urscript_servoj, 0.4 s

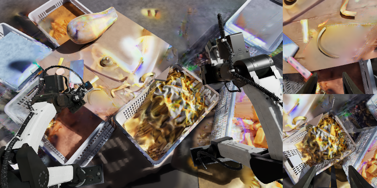R joints 6 73 84 -74 2 4, 280 -285 631, 46 2 -89, 3 -100 -1, 54. L joints -2 87 56 -36 13 57, 338 260 457, 37 -24 -90, -84 -50 -21, 43. Camera -11 2 1227, 39 -3 -92, -16 -99 -3
servoj([0.1048, 1.2675, 1.4673, -1.2945, 0.0266, 0.0699]) # right
rq_move(108) # right
servoj([-0.0347, 1.5253, 0.9822, -0.6333, 0.2312, 0.9925]) # left
rq_move(140) # left

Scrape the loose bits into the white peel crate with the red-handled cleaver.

rq_move(106) # right
servoj([0.0428, 1.5572, 0.9679, -0.4836, 0.2118, 0.6482]) # left
rq_move(124) # left
